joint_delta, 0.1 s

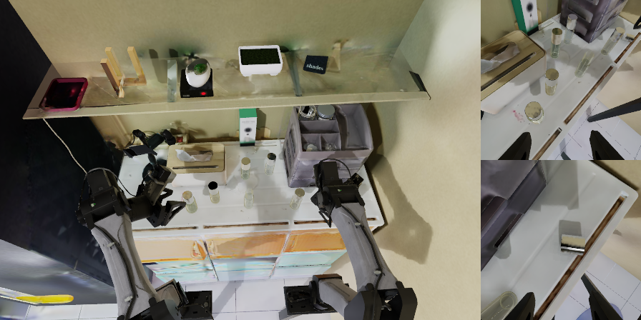R joints 1 67 58 -61 23 51, 245 -277 109, 29 -38 -88, -80 -59 -1, 53. L joints 27 68 74 -83 52 65, 238 195 224, 48 -63 -61, -73 -67 12, 57. Camera -86 33 903, 55 -3 -84, -5 -100 0

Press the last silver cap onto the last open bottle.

R453528476576510505499 L489512515506523580501
